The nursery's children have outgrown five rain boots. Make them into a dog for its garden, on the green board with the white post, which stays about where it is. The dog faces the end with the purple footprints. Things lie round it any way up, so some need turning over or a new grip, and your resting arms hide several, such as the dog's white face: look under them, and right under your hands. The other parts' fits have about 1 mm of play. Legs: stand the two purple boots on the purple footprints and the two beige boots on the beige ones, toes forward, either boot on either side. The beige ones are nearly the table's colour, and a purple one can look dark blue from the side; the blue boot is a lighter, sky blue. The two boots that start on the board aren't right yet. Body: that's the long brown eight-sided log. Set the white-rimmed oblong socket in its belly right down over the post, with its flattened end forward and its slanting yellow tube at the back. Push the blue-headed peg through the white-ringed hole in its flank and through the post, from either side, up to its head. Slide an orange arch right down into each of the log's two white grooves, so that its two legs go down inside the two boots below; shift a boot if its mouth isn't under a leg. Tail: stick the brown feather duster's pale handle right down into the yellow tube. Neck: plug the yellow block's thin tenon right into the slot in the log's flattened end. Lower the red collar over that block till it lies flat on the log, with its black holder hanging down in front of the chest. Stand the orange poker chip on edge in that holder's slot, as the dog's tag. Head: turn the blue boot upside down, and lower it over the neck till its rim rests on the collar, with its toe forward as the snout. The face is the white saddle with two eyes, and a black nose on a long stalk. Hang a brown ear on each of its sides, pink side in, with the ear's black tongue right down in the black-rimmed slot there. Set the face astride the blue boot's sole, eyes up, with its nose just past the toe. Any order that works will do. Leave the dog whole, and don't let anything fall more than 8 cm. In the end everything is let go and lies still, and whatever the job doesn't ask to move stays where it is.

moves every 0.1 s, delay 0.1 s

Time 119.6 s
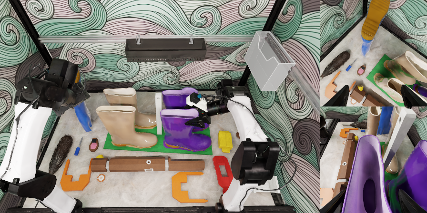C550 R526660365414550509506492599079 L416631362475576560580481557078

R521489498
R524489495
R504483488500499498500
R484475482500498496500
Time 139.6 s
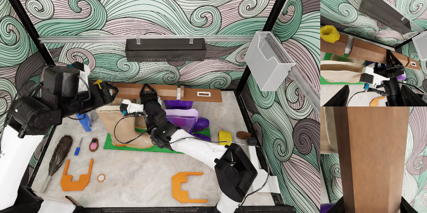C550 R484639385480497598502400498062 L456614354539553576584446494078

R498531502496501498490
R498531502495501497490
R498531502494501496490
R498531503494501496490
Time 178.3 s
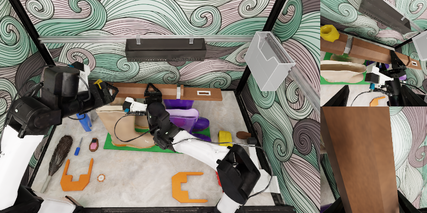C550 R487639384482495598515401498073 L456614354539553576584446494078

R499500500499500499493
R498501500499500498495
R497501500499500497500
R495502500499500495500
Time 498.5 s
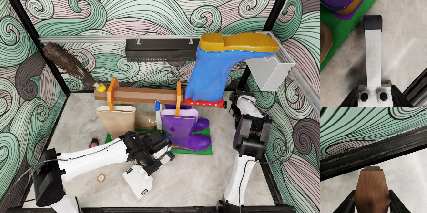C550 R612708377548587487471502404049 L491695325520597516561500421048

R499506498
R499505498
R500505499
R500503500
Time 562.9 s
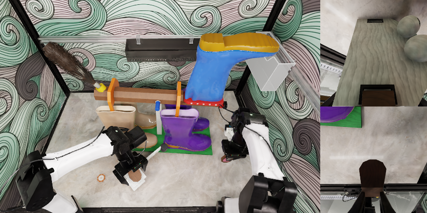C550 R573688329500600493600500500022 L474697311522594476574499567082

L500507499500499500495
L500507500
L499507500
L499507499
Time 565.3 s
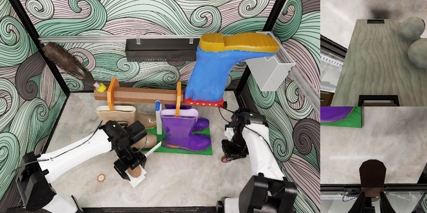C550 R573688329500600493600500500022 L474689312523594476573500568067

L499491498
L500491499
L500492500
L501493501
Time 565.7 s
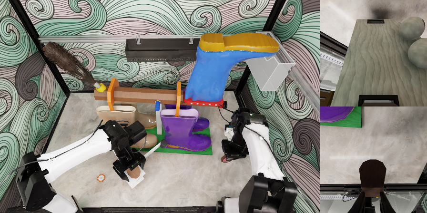C550 R573688329500600493600500500022 L474688311521594475573501568067

L500495500
L500496500
L500497500
hold
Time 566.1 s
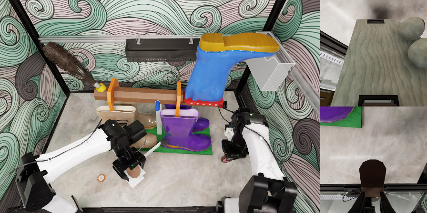C550 R573688329500600493600500500022 L474687311522594476573500568067

hold
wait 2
L502502498504503502490
L503504496509506504490
L504506495515509506490
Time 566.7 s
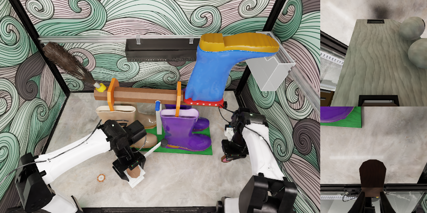C550 R573688329500600493600500500022 L474687310521595477575500566067

L504507498519510507490
L503510503522509508490
L502513507523508510490
L502515511525507510490
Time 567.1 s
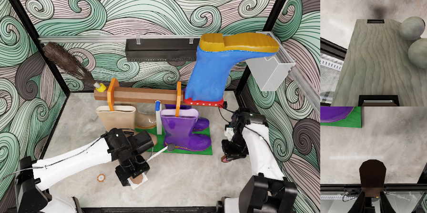C550 R573688329500600493600500500022 L477687306514598489583494555067

L502515514526506510490
L502515517527506510490
L503515520528506509490
L504516521528506509490
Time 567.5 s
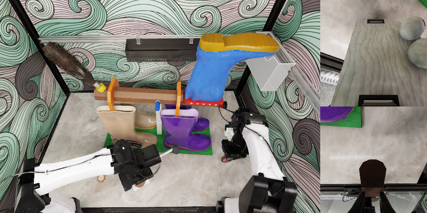C550 R573688329500600493600500500022 L478689306506599510589490544067

L505517522529506510490
L507518522529506510490
L508520522529506510490
L508521521529507510490
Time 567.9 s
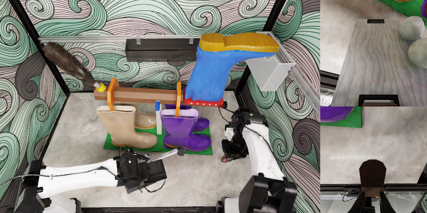C550 R573688329500600493600500500022 L480692307502595532594487533067

L508520521530507510490
L508520520531507509490
L508519520531508509490
L508519519531508509490
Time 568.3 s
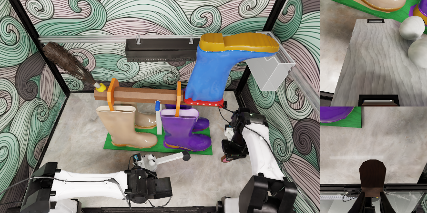C550 R573688329500600493600500500022 L483698309498586552597489521067

L509518519532508508490
L509518517532509508490
L508518516532510509490
L507518515530509508490
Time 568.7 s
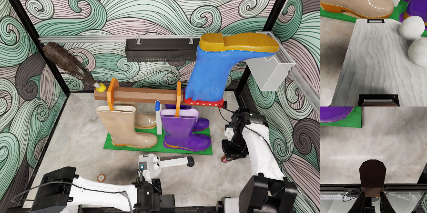C550 R573688329500600493600500500022 L485705311498571570599493510067

L506518514527508506490
L503511512521505504490
L502510511517503503490
L501509510514502502490
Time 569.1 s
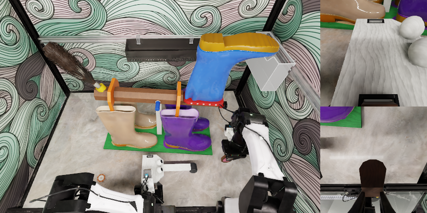C550 R573688329500600493600500500022 L487711312500559581600497502067

L498509509512502503490
L495511508510502504490
L495510508510501504490
L495511507509501504490
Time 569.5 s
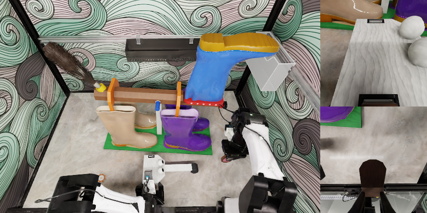C550 R573688329500600493600500500022 L489713312502557582600495501067

L494510507509501505490
L493509507509501504490
L494509507509501504490
L493509507509501505490
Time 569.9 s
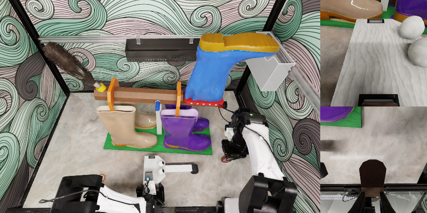C550 R573688329500600493600500500022 L489715313502556583600495501067

L493510507508501505490
L493509506507501505490
L492508505507501505490
L492508505506500505490
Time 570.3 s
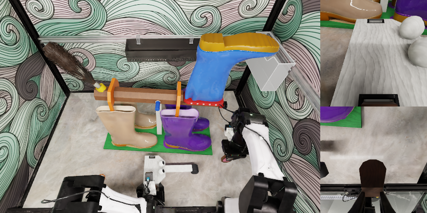C550 R573688329500600493600500500022 L489716313502554584600495500067

L492508505506500505490
L492508505506500505490
L492508505506500504490
L493506504505500504490
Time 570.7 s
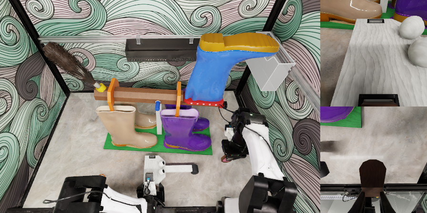C550 R573688329500600493600500500022 L489717313502553585600497500067

L494504502503500503490
L497502501
L498501501
L498501500
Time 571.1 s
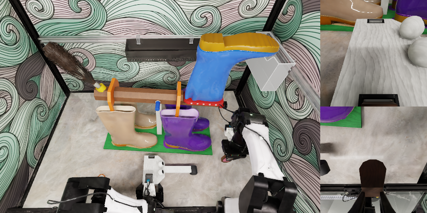C550 R573688329500600493600500500022 L488718314501549587600499499067

L498501500
L498501500
L498501500
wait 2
R486496497
R473491494
R462487489500500499500
R459485485
R472489486499504500500
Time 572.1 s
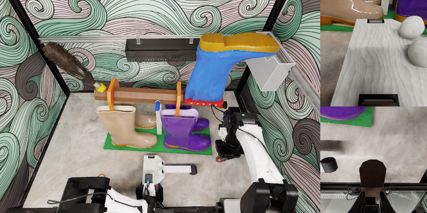C550 R565686327502600494600499504022 L488718314501549587600499500067

R473490484498505500500
R470489483498505500500
R474491486499503500500
R473490485499504500500
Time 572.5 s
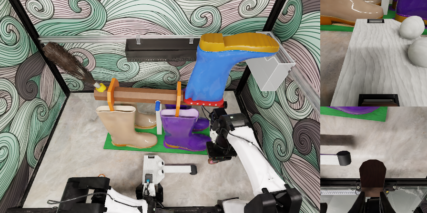C550 R555682324503600495600497505022 L488718314501549587600499500067

R470490483499505500500
R475492486499503500500
R472491486499504501500
R469491487499505501500
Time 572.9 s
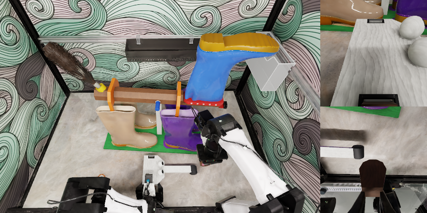C550 R546679320503600496600497505022 L488718314501549587600499500067

R473492489499503500500
R470494492498504500500
R467496494497504499500
R474498495497503499500
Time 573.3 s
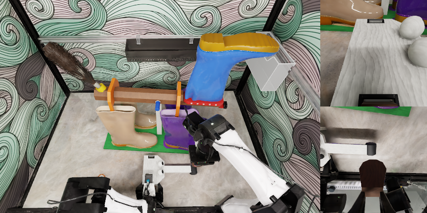C550 R537676317501600498600499505022 L488718314501549587600499500067

R471498496498503499500
R468498497499504499500
R472499498499503499500
R469500500499503499500
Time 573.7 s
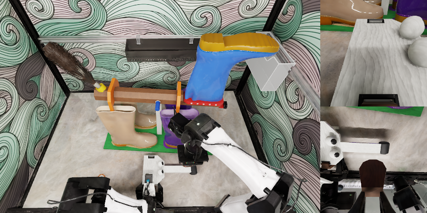C550 R526674317501600498600499505022 L488718314501549587600499500067

R466500501499503499500
R471500502
R468502502
R466502503500502499500
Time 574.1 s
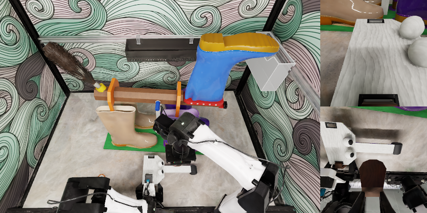C550 R517673317501600498600499505022 L487718314501549587600499500067

R458503507
R458506508
R463510513500501499500
R466512515
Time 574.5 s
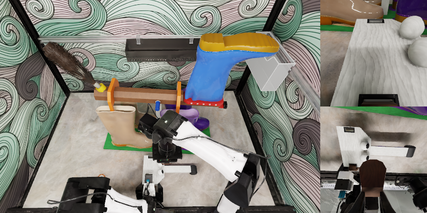C550 R504673319501600499600499505022 L487718314501549587600499500067

R469515518499501500500
R471517521498501501500
R475520523
R477522525497501501500
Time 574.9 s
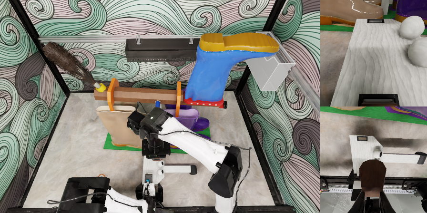C550 R495676324501600499600499505022 L487718314501549587600499500067

R485517519
R489516520498501501500
R491515518498500501500
R491515519498500501500
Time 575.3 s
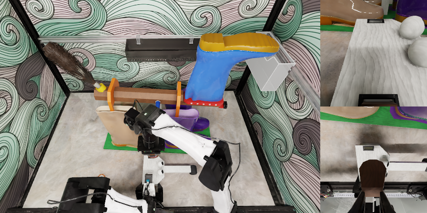C550 R491681330501600497600499502022 L487718314501549587600499500067

R493514515
R494514512497499500500
R495512511
R495512512498500501500
